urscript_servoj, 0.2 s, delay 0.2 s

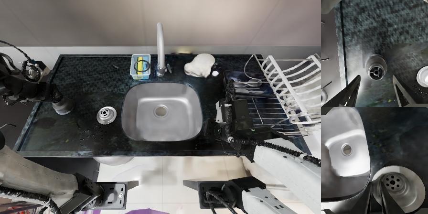R joints 8 64 24 -24 0 20, 234 -199 34, 44 5 -90, -18 -97 -15, 19. L joints 38 109 83 -48 12 36, 353 455 93, 34 -1 -94, 0 -100 0, 71. Camera 56 10 559, 46 -1 -89, -1 -100 1
servoj([0.1370, 1.1198, 0.4172, -0.4149, 0.0048, 0.3534]) # right
rq_move(204) # right
servoj([0.6554, 1.9067, 1.4456, -0.8396, 0.2112, 0.6279]) # left
rq_move(64) # left

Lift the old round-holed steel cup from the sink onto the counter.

servoj([0.1195, 1.1114, 0.4033, -0.3850, 0.0250, 0.3465]) # right
rq_move(214) # right
rq_move(65) # left
